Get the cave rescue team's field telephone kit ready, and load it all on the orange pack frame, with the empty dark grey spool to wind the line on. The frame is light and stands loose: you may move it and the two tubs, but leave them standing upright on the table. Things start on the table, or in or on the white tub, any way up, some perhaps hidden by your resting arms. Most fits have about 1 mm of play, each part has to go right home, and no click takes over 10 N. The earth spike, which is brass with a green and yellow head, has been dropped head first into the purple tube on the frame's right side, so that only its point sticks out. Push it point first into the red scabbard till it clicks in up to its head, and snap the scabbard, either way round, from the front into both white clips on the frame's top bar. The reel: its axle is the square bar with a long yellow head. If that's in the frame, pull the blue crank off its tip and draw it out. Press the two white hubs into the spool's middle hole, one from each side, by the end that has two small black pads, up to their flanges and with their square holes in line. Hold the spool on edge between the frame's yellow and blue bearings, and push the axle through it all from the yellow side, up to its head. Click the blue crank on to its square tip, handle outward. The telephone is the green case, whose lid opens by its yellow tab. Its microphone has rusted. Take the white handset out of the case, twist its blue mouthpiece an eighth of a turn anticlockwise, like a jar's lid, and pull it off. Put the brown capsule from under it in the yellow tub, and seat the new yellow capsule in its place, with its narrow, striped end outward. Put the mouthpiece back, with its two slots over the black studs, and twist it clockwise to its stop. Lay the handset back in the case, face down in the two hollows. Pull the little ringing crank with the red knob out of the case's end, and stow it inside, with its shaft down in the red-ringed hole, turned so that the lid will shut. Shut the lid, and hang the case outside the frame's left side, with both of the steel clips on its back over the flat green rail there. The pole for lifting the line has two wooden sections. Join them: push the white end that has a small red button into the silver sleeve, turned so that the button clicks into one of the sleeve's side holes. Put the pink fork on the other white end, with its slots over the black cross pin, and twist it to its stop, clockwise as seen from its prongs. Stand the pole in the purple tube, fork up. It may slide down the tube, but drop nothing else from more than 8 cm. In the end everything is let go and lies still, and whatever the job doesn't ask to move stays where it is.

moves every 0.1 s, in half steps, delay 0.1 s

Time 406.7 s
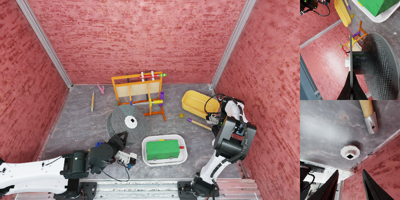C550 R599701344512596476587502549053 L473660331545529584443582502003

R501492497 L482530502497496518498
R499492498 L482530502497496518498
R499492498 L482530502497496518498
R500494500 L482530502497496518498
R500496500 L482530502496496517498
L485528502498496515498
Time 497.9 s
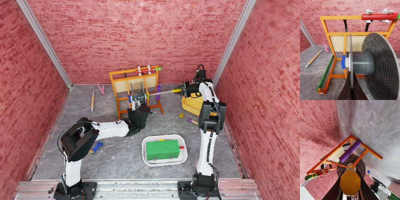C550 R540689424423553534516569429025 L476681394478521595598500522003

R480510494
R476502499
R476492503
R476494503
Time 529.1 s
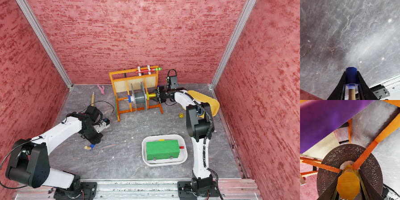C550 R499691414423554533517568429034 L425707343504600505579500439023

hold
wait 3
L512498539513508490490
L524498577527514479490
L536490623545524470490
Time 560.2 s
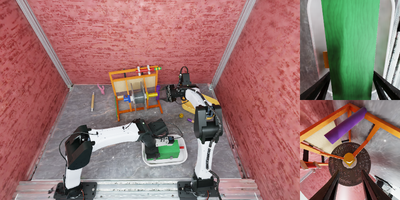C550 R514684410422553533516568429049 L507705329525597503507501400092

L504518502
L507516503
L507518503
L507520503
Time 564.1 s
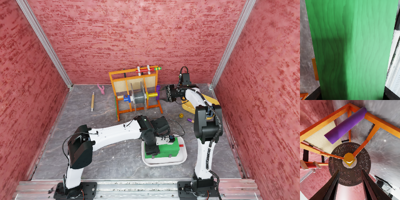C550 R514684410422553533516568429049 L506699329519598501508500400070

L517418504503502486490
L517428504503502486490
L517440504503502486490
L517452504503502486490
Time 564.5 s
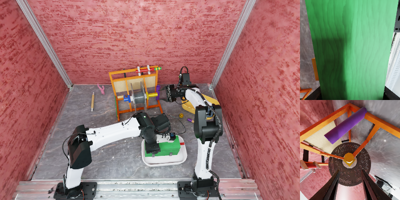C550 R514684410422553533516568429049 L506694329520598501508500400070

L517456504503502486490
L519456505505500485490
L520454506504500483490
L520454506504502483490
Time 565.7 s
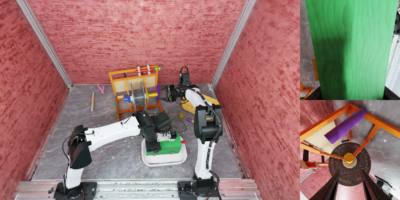C550 R514684410422553533516568429049 L507691330522598502508500400070

L506478499502502492490
L506478499502500492490
L506478499502500492490
L506478499502502492490
L506478499502502492490
L506478499502500492490
L506478499502500492490
L506478499502502492490
L506478499502502492490
L478458518505506490490
L450440538509510488490
L410418553513516487490
L377406564519518489490
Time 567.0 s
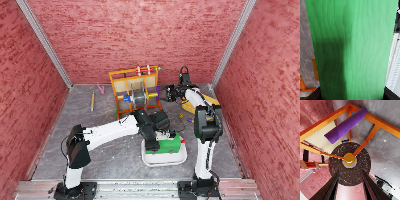C550 R514684410422553533516568429049 L505689332523597503505502400070

L353420555519524493490
L348444539518530498490
L345486520510536505490
L347516507504540510490
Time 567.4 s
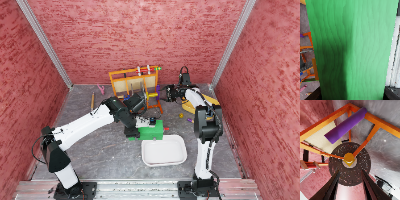C550 R514684410422553533516568429049 L482676344527596511500512401070

L353544489496540509490
L359558476492540510490
L369566458489542505490
L379570448486542499490
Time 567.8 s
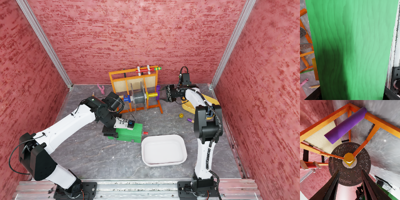C550 R514684410422553533516568429049 L455683345520598507486510401070

L391572433484540493490
L405570425485540491490
L438568433487534487490
L464568442489528486490
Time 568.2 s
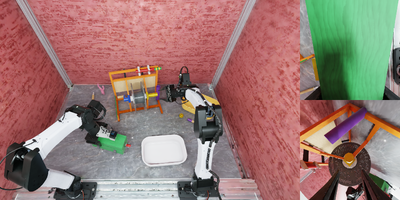C550 R514684410422553533516568429049 L435694337518598498473503404070

L492568460489520486490
L506570471490514487490
L511548477493508488490
L511532477491504489490
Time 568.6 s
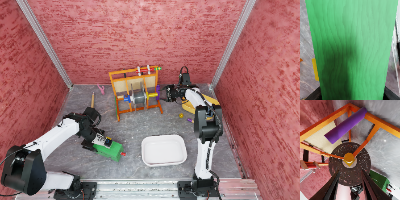C550 R514684410422553533516568429049 L431704334519598497464504407070

L510518475488502491490
L508514471485502491490
L508514467483502492490
L507514465481502493490
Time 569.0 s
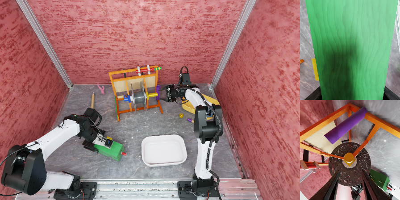C550 R514684410422553533516568429049 L431705336520598499463507407070

L507514465481500493490
L507514465481500493490
L507514465481500493490
L507514465481500493490
L507514465481500493490
L507514465481500493490
L507514465481500493490
L505512466484500493490
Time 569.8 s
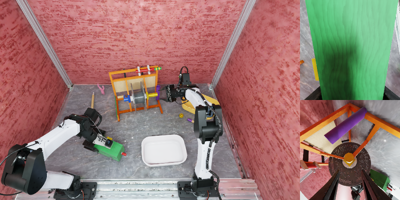C550 R514684410422553533516568429049 L432705335521598498463506407070

L501510471486500497490
L499504479491500496490
L499502487494500499490
L499502487
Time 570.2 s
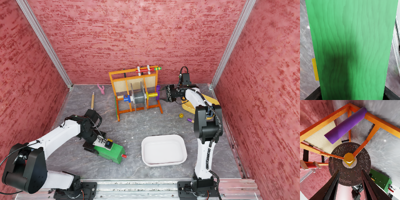C550 R514684410422553533516568429049 L432707333523597494463503407070

L499502487
L500502488
L500502488
L500502488
L500502488
L500502488
L500502488
L500502488
L499500491
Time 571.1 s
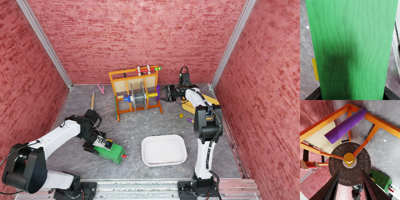C550 R514684410422553533516568429049 L432707332523597493463502407070

L500500493
L500498496
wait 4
L501506497
L502512499
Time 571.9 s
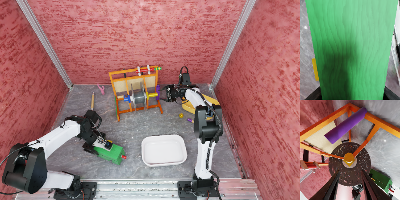C550 R514684410422553533516568429049 L432707331523597492463501407070

L500516500
L500516504
L502518508
L504520510
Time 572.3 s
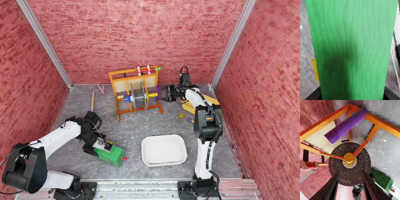C550 R514684410422553533516568429049 L432709330523597490463500407070

L504516510
L504510510
L499508510
L499508510
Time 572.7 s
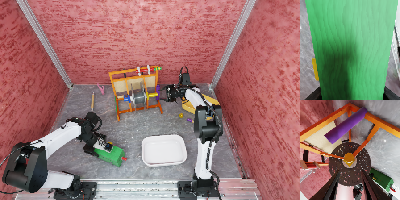C550 R514684410422553533516568429049 L432710330524597491463500407070

L501508509
L501508509
L499508510
L499508510
L499508510
L501508509
L501508509
L499508510
L499508510
R515466512513500502500 L499508510
R528432523526498505500 L499508510
R549384534546498507500 L499508510
R562346537561496507500 L501508509
R564318529571494506500 L500508507
R561304519578492504500 L499508506
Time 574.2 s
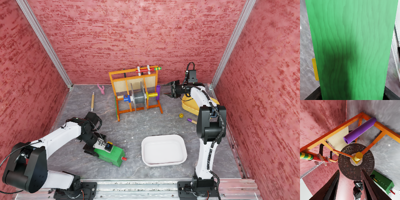C550 R522673415421546542514578439049 L432710330524597491463500407070

R557306505580490500500 L499508506
R557312493578488497500 L499508506
R557318482577488492491 L499508506
R556318473578490490491 L499508506
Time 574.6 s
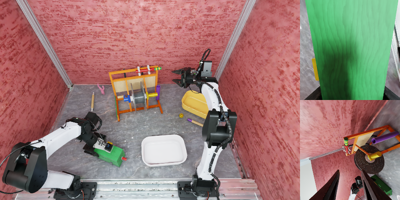C550 R533647418420529553514594470047 L432710330524597491463500407070

R523328458585490481494 L499506506
R491332447591488472500 L499506506
R426382449583488468500 L499508506
R378432455572490465500 L499508506
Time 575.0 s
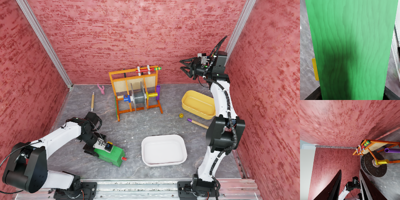C550 R538624413421515559522597506040 L432710330524597491463500407070

R346492463555494464500 L499508506
R348532474541502468500 L499506506
R370550476534510467500 L499508506
R386550474535514469500 L499508506
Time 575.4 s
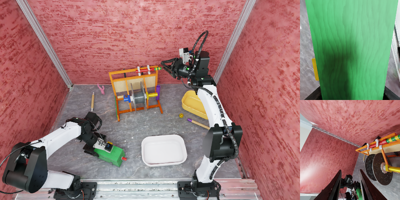C550 R511622404416513553534588532040 L432710330524597491463500407070

R391542459538512467500 L499506506
R393532448544512468500 L499508506
R400530437544510468500 L499508506
R407530428547510469500 L499508506
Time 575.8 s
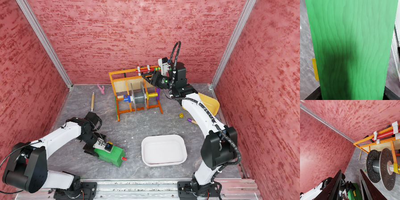C550 R489633394418521553547577543040 L432710330524597491463500407070

R417532422547510469500 L499508506
R424534415547510469500 L499508506
R436534408548510468500 L498504501500500500524
R446534404549508470500 L499498498498500501524
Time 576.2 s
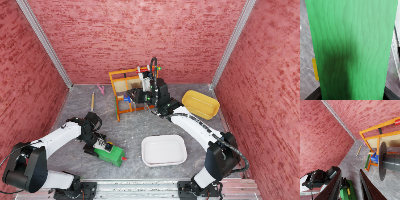C550 R472643376420527553557559557040 L432710330524597491463500407073

R459534399551508469500 L498498497498500501517
R468534398552508470500 L493496493
R481534392554508469500 L490480492
R493532389555508471500 L487464494
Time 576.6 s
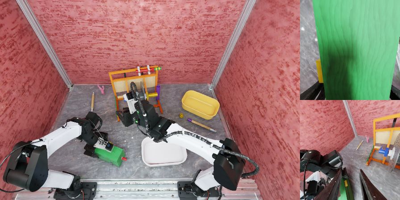C550 R461654354422532554562534570040 L433710331526596491463501407092

R509532389555508471500 L483442496
R522532390558508472500 L483422499
R536542398561506470500 L482404494498484513500
R543552406562504467500 L483396484492468521500
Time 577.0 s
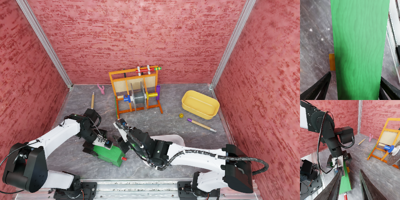C550 R460663330424533556560504580040 L433704333526596492464502407092

R550574425567502459500 L490404483484436531500
R552588440570498453500 L493416485477410540500
R554602465568494447500 L495444489472384546500
R550608481566490443500 L498466497466368549500
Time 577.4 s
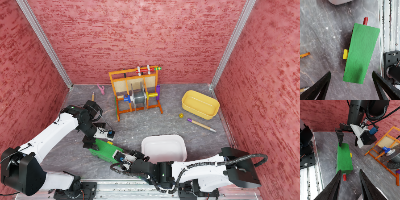C550 R466679313426535558547464581040 L437689334522597494490496401092

R538596498557490451500 L501484506469356552500
R532584502547490457500 L506490513474352553500
R520542506530496477500 L507494515483360553460
R509510506519500493500 L506494513490368553460
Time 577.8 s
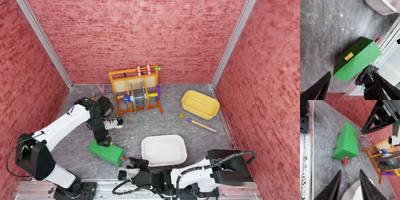C550 R473696310432540561524434571040 L443688337509599485552483416083

R504494507511504503500 L498494508494390548475
R506498506507506503500 L495492508498408543495
R508502505506506501500 L483490503502440534500
R508504505504506502500 L477486500504464526500
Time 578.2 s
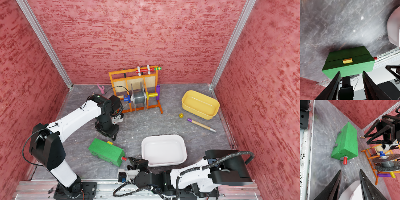C550 R473696310431539561522430568040 L447690339501598481588490453049

R508504505504506502500 L472484496504482521500
R508504505504506502500 L472484496504490518500
R510506505504506502500 L473484498503496517500
R510506505504506502500 L473484498503498517500
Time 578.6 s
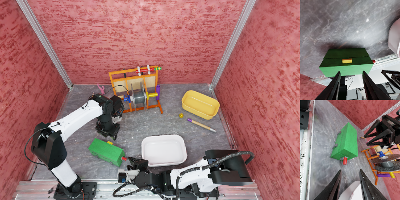C550 R472696310431538561522430568040 L448690339500598481593493464049

R510508505503506501500 L473484498505500516500
R510508505503506501500 L474484500505500516500
R510508505503506501500 L474484500505500516500
R510508505503506501500 L474484500505500516500
R510508505503506501500 L474484500505500516500
R510508505503506501500 L476484499504500514500
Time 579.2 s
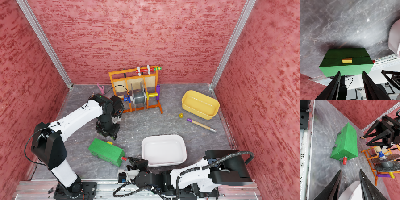C550 R472696310431538562522429567040 L447690339500598481593493464049

R509508504501506502500 L474484500504500514500
R507506503 L478486499504500514500
L478486499503500512500
L481488500505500511500
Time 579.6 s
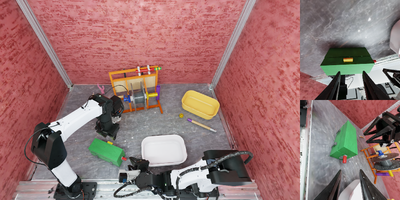C550 R474697311432537563522429566040 L447690339498598481593495464049

L481488500505502511500
L481490500505502511500
L481490500505502511500
L481488500504500510500
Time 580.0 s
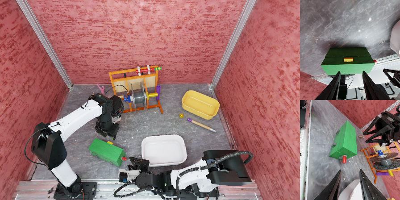C550 R474696311432537564524429566040 L447689339498598481593495465049

L483488499504500510500
L483490499504502510500
L483488499504502510500
L483488499504500510500
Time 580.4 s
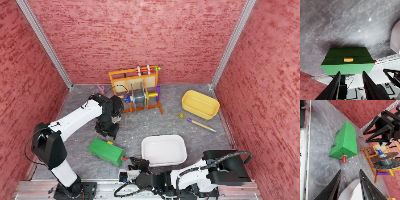C550 R474697311432537564524429566040 L446689339498598481593495465049

L483488499504500510500
L483488499504502510500
L483488499504502510500
L483488499504502510500
L483488499504502510500
L483490499504502510500
L486490499504500510500
L488492500503500505500
L491492501
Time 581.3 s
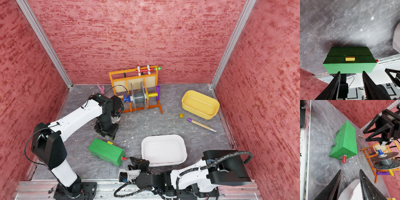C550 R474697311432537564524429566040 L445689339495598481593498464049

L493492500
L493492500
L493492500
L493492500
L493492500
L494492501
L496494500
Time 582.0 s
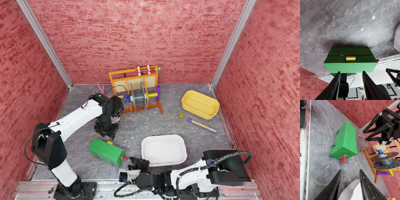C550 R474697311432537564524429566040 L445689338494598481593499464049

L498494501
L498496501
L498496501
hold
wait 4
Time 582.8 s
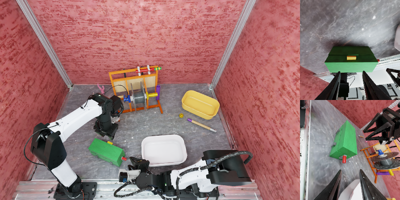C550 R474697311432537564524429566040 L444688339494598482593499464049

hold
hold
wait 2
R491502501 L504514507
R485504502501500502500 L508524514501502502500
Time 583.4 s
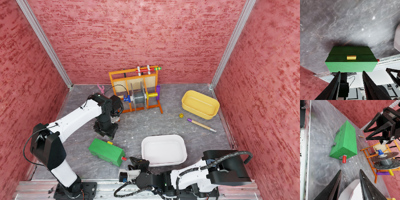C550 R474697311432537564524429566040 L444688339494598482593499464049

R480504503500500504500 L509532518
R480494503500500507500 L509532518
R483484503501500509500 L508536516
R487480501501500509500 L509538515498502501500
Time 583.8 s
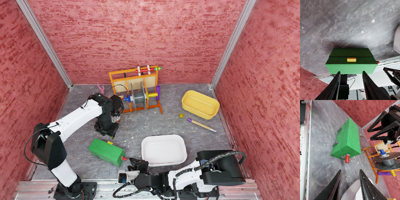C550 R473700311433538564523429566040 L445689340494599484593500464049

R488482503500500507500 L508538514
R489484502500500507500 L507540512
R489486502 L505542511497504502500
R490486504 L505544511496504505500
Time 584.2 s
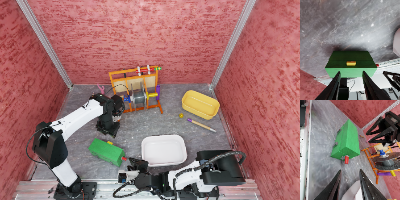C550 R472699311432537564524429566040 L446691342495599486593500464049

R492488502 L502540508496504505500
R492490502 L502534503495504503500
R492490502 L500530500495504503500
R492490502 L499528498495504503500
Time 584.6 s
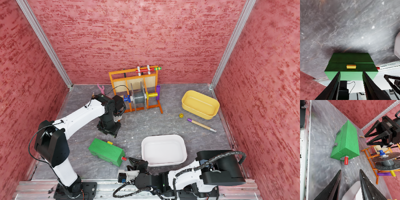C550 R472699311432536564525429566040 L447693344494599486593500464049

R492490502 L499528498495504503500
R492490502 L499528498495504503500
R492490502 L499526498495504503500
R492490502 L499526498495504503500
R492490502 L499522498495504503500
R493490500 L501520497
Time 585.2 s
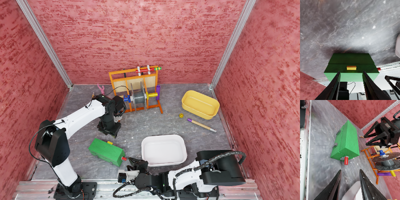C550 R472699311432536564525429566040 L447694344494599486593501463049

R493492500 L501518497
R493492500 L501518497
R493492500 L501518497
R493492500 L501518497
R493492500 L501518497
R493492500 L501516497
R493492500 L502508499
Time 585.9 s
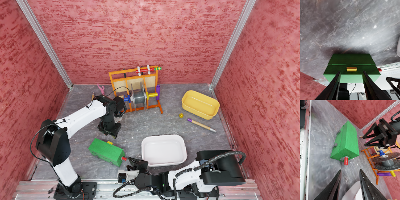C550 R472698311432536564525429566040 L447695343493599485593501463049

R493492500
R493492500
R493494500
R494494499
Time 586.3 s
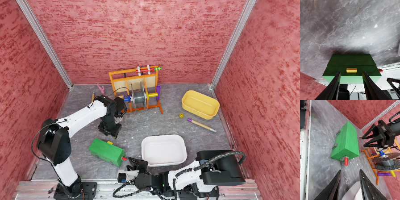C550 R472698311432536564525429566040 L447696343493598484593501462049

R497496499
hold
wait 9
R493508507 L496508493
R487516513 L494514487
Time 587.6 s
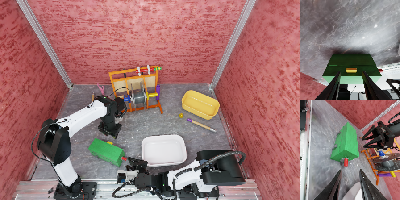C550 R471698311431535563525430567040 L447696343493598484592501462049

R483522515 L491520482
R486522511 L492514484
R486514508 L498502492
R485508507 L499492498507498496500
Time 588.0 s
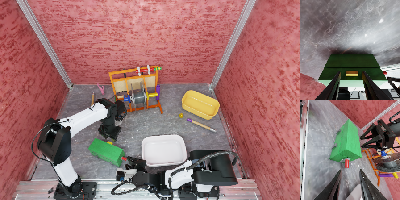C550 R470701313432536564525429566040 L446700341491598482592501462049

R486510508 L499490498507498496500
R488512507 L498490497505498497500
R489516509 L497492495
R493512507 L497492495
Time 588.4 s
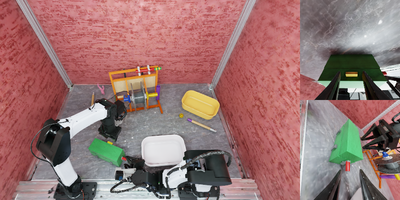C550 R468703314431536564525430567040 L446700341492598483592501461049

R493506504 L497492495
R497502502 L497492495
L497492495
R500506500 L498492497
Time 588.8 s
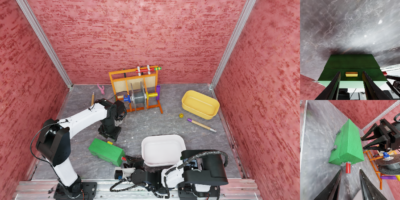C550 R467703315431535563525430567040 L446700341492598483592501461049

R500506500 L499494498
R500506500
R501508502
R501508502
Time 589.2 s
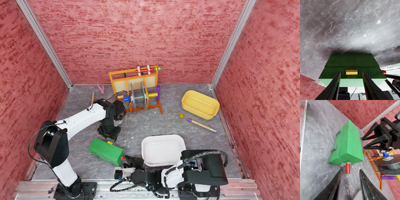C550 R467703315431535563526430567040 L446699341493598484592501462049

R501508502
R503508501
R503508501
R503506501
R503506501
R498512504 L499506494
R494518509 L496512490
